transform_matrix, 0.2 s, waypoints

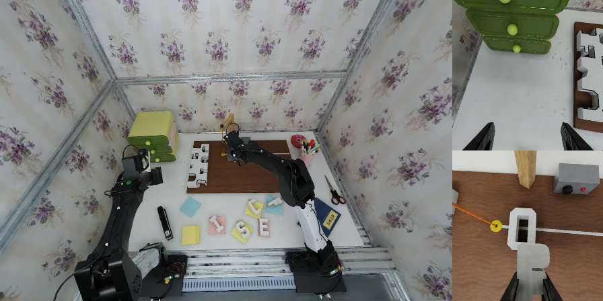R 492 -16 93, 59 5 -80, 7 -100 -1, 19. L 323 361 186, 70 10 -71, 14 -99 0, 67. Camera -124 35 866, 64 0 -77, -2 -100 -2
right matrix: 0.803 0.069 0.592 0.492 0.048 -0.998 0.051 -0.016 0.594 -0.013 -0.804 0.093; gripper: 0.019
left matrix: 0.702 0.140 0.698 0.323 0.097 -0.990 0.100 0.361 0.705 -0.002 -0.709 0.186; gripper: 0.067

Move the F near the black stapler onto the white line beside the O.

right matrix: 0.820 0.084 0.566 0.538 0.068 -0.996 0.049 -0.044 0.568 -0.002 -0.823 0.076; gripper: 0.017
left matrix: 0.703 0.141 0.698 0.323 0.100 -0.990 0.098 0.361 0.705 0.001 -0.710 0.186; gripper: 0.068
